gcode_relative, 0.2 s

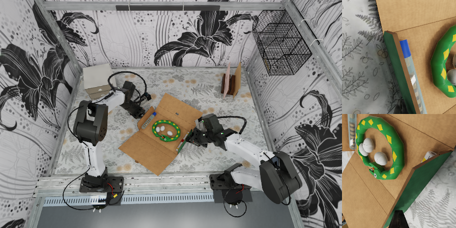R 197 -110 67, 19 66 -73, -14 -71 -69, 0. L 354 124 37, -4 -50 -87, -74 -57 36, 0. Camera -151 1 936, 50 -3 -87, -3 -100 2

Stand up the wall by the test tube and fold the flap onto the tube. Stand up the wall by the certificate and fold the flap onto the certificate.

T1 G91 G1 X-0.4 Y-0.2 Z-0.3
T2 G91 G1 X-1.6 Y0.2 Z-1.3 A0.0 B0.0 C-0.2 S0.0
